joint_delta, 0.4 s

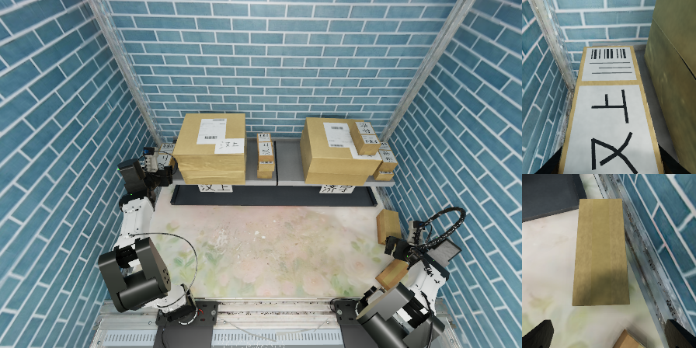R joints -55 55 27 -23 -25 -29, 206 -475 105, 67 -23 -71, -30 -95 3, 93. L joints 25 86 65 -5 22 11, 445 438 255, 91 1 -41, 0 -100 -1, 62. Camera -103 70 881, 64 -2 -77, -1 -100 2

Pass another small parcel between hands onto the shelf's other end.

R501508501494488496501 L501501486502501500460
